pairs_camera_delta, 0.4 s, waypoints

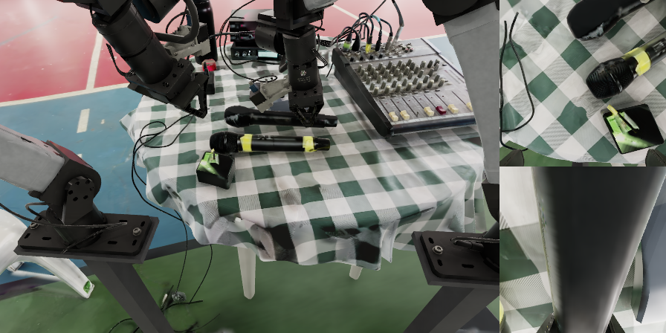R 128 -108 660, 22 68 70, 7 -73 68, 34. L -119 -112 537, 28 43 86, 81 37 -45, 89. Camera 412, -5 -73 -68

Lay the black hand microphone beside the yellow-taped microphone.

R: position x=-5 y=+13 z=+0 rotation rx=-1.7 ry=-1.0 rz=-0.3 grip=+19 | L: position x=+0 y=+0 z=+0 rotation rx=+0.4 ry=+0.0 rz=+0.0 grip=+1
